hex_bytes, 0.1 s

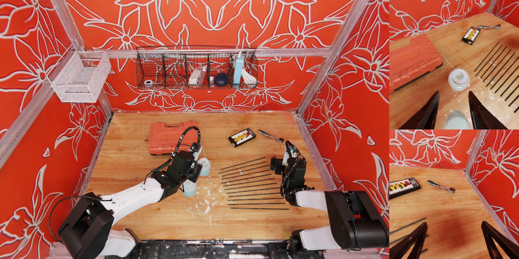R 418 786 494, 30 37 88, 95 -20 -25, 93. L 0 745 443, 39 59 70, 87 2 -50, 49. Camera 877, 0 76 65, 100 0 0

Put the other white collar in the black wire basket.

8008008008008008000007EE8208027F97F2806776
